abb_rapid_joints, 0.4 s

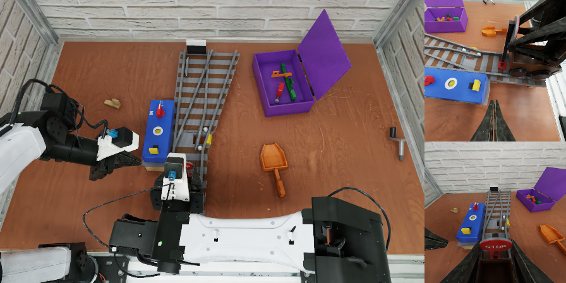R joints 84 115 83 -47 74 78, 206 70 154, 95 -5 -29, -5 -100 0, 47. L joints 3 81 51 -58 49 87, 234 188 120, 6 -76 -65, -100 -9 2, 0. Camera -6 6 716, 44 0 -90, 1 -100 0
T_ROB_R: MoveAbsJ [84.2,114.6,83.2,-46.8,73.6,78.0], vmax, fine, tool0;
T_ROB_R: g_MoveTo 46.7;
T_ROB_L: MoveAbsJ [3.0,80.7,51.1,-57.8,49.4,86.8], vmax, fine, tool0;
T_ROB_L: g_MoveTo 0.0;

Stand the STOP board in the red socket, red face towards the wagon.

T_ROB_R: MoveAbsJ [84.2,115.6,82.4,-44.8,73.3,78.3], vmax, fine, tool0;
T_ROB_R: g_MoveTo 2.1;
